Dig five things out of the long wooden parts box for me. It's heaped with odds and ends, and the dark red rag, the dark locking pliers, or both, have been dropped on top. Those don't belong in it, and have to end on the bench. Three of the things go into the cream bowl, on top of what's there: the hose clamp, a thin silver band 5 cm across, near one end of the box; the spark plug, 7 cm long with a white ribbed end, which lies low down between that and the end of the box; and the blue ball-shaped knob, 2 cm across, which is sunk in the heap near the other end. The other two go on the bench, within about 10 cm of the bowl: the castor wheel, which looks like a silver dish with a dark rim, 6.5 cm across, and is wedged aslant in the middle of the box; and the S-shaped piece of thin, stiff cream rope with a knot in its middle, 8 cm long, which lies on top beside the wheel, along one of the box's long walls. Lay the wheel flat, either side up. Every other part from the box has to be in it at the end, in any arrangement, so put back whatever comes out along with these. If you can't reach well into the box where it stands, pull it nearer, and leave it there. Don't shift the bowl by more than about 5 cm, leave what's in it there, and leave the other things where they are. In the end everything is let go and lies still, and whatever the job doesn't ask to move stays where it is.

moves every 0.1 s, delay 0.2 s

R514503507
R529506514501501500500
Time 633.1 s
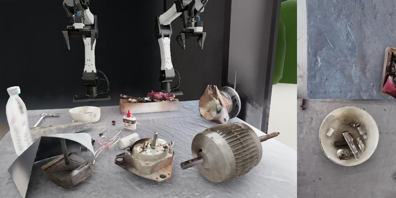C515 R421517521511586451403498475094 L553525560510587453403498476094

R551510526
R562508533499505500500
R566507537498509499500
R564508534498514499500
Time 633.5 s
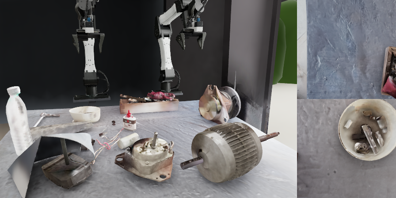C515 R437522528514589456406498466094 L553525560510587453403498476094

R562511532498517499500
R562514529499518499500
R563516528500518500500
R564512528499518499500
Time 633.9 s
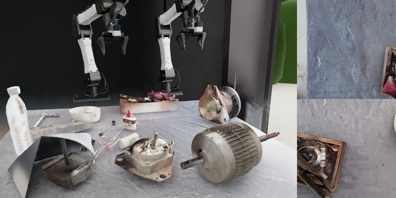C515 R463526542513589457406497466094 L553525560510587453403498476094

R559505525497516498500
R551503524497514498500
R534502517498513499500
R522501513498511501500
